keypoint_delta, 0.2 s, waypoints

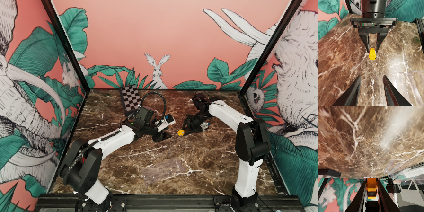R 151 772 453, -52 84 -14, 25 -1 -97, 25. L 57 731 427, 77 60 22, 29 -2 -96, 47. Camera 878, 1 77 64, 100 -2 0

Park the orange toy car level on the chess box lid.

R500500500501500496499500505 L507499506504495488506496498
